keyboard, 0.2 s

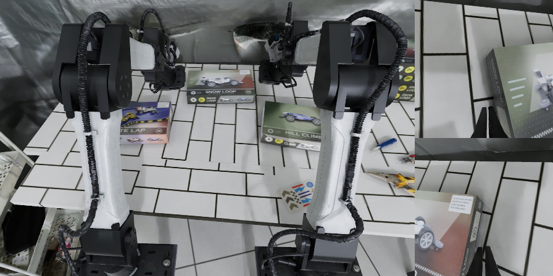R 175 494 664, -32 73 60, 95 26 19, 4. L -103 508 658, 32 76 57, 95 -25 -20, 3. Camera 549, -2 77 63, 100 2 0

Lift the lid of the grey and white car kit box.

R> d1 f3 s1 x1 L> a1 r1 x1
